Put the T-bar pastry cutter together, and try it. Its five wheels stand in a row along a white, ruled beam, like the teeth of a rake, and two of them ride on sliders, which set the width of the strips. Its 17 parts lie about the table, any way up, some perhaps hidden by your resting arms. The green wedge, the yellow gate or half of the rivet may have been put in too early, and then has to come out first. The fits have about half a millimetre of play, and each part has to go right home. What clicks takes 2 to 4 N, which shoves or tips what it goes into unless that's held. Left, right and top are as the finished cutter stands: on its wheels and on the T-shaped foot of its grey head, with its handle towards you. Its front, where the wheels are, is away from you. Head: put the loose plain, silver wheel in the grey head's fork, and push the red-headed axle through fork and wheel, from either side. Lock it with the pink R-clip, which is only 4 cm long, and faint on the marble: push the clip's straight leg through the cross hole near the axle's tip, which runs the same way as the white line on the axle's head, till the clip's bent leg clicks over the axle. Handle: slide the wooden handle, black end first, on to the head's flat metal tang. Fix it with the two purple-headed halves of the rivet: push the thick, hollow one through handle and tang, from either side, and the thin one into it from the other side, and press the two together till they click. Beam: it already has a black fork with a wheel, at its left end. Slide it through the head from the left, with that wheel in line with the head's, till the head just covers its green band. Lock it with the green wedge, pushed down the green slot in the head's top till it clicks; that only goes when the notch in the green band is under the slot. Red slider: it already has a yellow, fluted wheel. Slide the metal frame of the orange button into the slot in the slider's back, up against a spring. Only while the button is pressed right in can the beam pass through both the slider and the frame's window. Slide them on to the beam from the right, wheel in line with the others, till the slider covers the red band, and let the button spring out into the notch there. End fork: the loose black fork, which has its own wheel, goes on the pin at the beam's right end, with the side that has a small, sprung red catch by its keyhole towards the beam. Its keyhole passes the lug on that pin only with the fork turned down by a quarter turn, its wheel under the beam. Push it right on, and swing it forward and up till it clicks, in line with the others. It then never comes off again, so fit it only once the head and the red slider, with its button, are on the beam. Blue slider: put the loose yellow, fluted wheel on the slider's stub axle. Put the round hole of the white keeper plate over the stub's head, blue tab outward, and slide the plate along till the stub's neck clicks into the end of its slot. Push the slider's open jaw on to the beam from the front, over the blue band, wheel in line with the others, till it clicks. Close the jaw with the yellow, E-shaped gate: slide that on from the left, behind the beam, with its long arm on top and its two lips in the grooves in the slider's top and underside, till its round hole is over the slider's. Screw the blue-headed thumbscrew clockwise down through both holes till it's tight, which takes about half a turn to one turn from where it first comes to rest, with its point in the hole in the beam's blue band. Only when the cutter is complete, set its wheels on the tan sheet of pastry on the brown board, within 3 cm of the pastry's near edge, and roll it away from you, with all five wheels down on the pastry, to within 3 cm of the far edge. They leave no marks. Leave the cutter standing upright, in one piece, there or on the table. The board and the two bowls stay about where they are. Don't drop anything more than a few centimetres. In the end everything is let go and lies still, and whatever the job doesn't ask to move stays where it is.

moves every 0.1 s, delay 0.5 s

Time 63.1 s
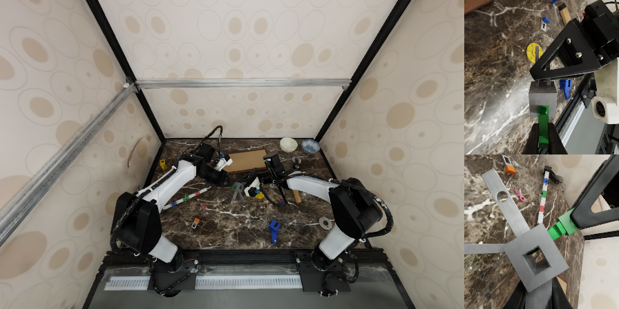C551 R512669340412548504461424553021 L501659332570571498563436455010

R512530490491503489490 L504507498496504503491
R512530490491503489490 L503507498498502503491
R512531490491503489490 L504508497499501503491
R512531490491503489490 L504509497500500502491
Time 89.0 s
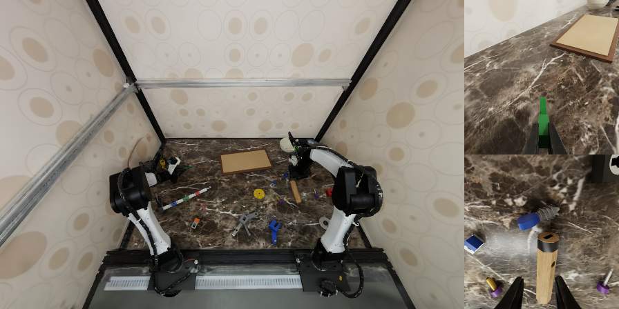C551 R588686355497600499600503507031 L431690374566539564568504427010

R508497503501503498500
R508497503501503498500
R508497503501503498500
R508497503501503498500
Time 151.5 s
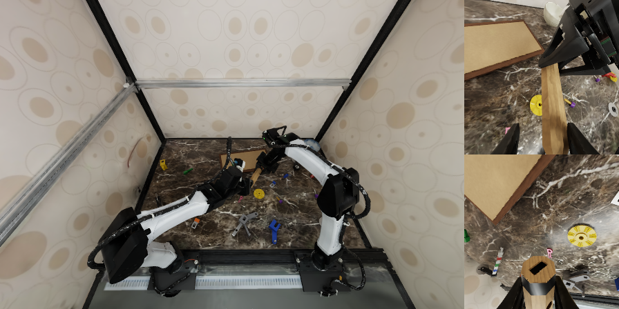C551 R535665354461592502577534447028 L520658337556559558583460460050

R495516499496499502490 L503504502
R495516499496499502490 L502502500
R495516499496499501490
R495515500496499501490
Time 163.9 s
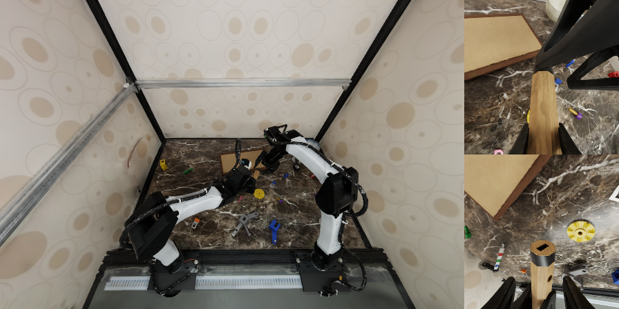C551 R535663354459591499578535448056 L525669343554562557584461463028

R495506488504482501500 L461493502500492500490
R493506487504481502500 L461492502500493500490
R493507484504480502500 L461491501501493500490
R492507484503481502500 L463493499500494500490
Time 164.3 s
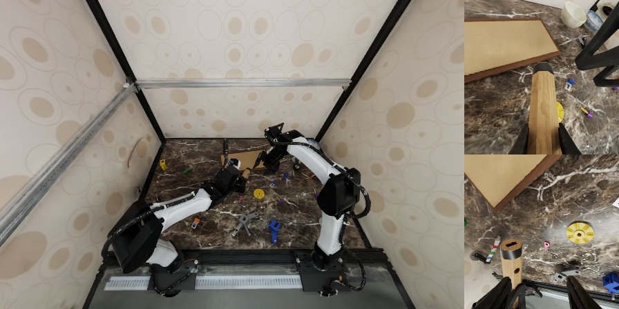C551 R535662352458591498584538462056 L513666344549561562587460470028

R492506485504480501500 L462494499500494500490
R492506485504480502500 L461494500500494500490
R493507484504481501500 L463495499500494500490
R493507483503481501500 L463494498500494500490
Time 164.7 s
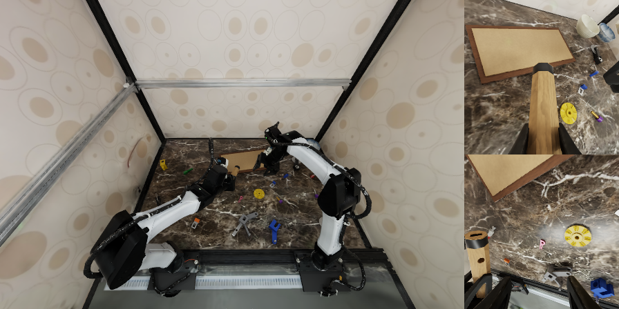C551 R535663350457590495588541478056 L499664345543561567589460479028

R492506483504480501500 L462494498500494500490
R493506485503481502500 L464495499500495500490
R493507483504479502500 L467495499500495500490
R493508481504476502500 L472496498500496500490
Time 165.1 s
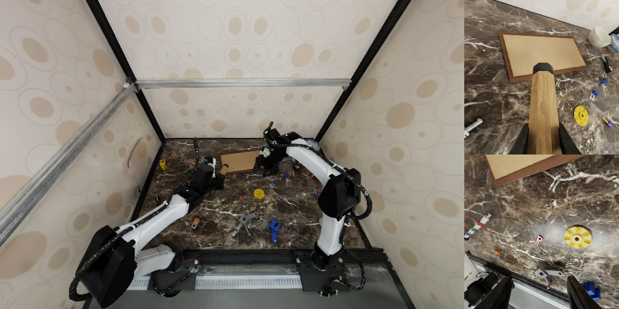C551 R534663348456590492590544496056 L485662346536560571591461487028

R492508479505474502500 L483497498
R491508478505473502500 L493498498
R492508478505472502500 L501498498
R492508478505472502500 L502498498
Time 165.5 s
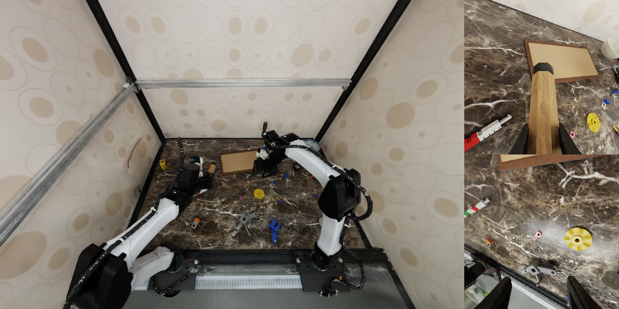C551 R533663345456589490588545514056 L472661346530560574592461495028

R493508478505472503500 L501498499
R493509478505472503500 L501497499
R493509478505472502500 L501497499
R493508478505472502500 L501497499
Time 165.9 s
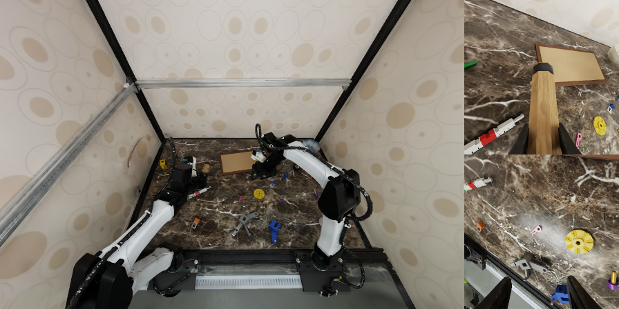C551 R531664341458590486581544538056 L467660346528560575592461498028

R493508478505472502500 L501497499
R495509478505472502500 L501497499
R496510478505472501500 L501497499
R496510478506472501500
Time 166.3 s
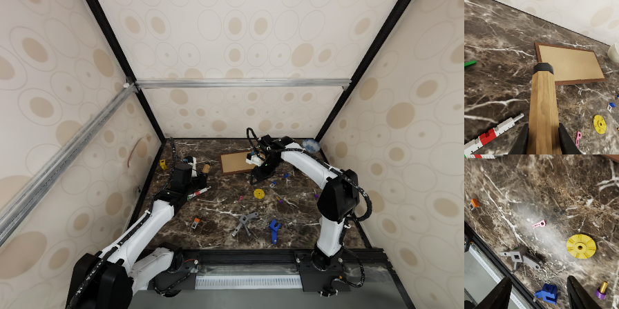C551 R529665338460590482567543561056 L468661346528561574592461497028

R496510478506472501500
R497511479506473501500
R497511480506473500500
R497512480506473500500
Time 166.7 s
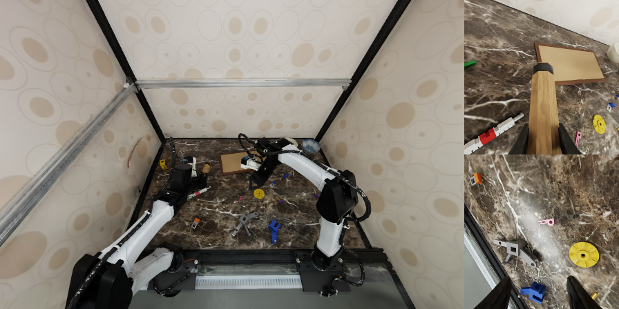C551 R527666333462590478547539579056 L468660346528560575592461497028

R497512480507472500500
R498512480507472500500
R498512481507473500500
R497512482507473501500
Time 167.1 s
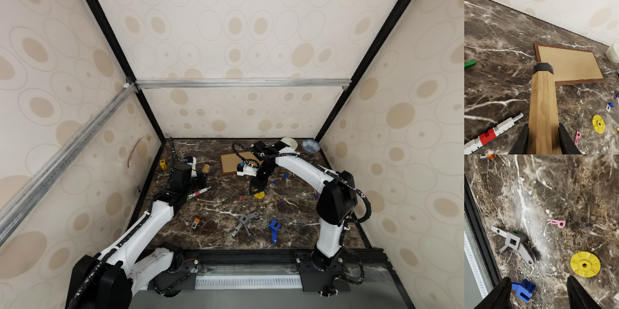C551 R525667329465590475524534591056 L468660345528560575592460497028

R497513482507473501500
R496513483507473501500
R496514483508473501500
R496514483508473501500
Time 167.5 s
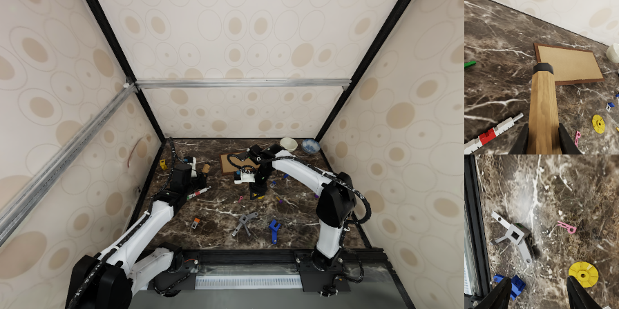C551 R524669324470592473498527596056 L468660345528560575592460497028

R496515482508473501500
R496515483508473501500
R496516483508473501500
R496517484508473501500
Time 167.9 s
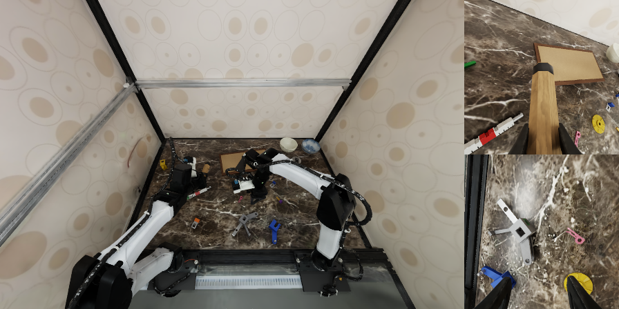C551 R522671320474593473473520594056 L468660345528560575592460497028

R496519483507473501500
R495520483508473500500
R496523484506477500500
R496523487505482500500
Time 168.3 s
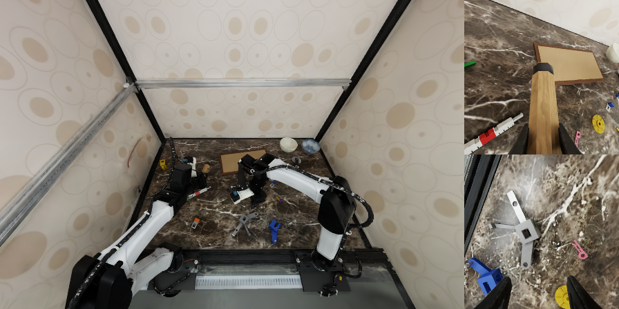C551 R520674315479594475449511585056 L468660345528560575592460497028

R498522490504487500500
R498520492504490499500
R498518491503492499500
R499515492502494499500
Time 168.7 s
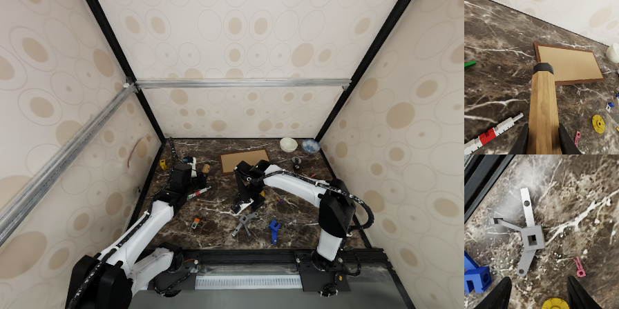C551 R518678310483596476429504570056 L468660345528560575592460497028

R500515493501496498500
R501515493500497498500
R501517492500498498500
R502517491499498497500
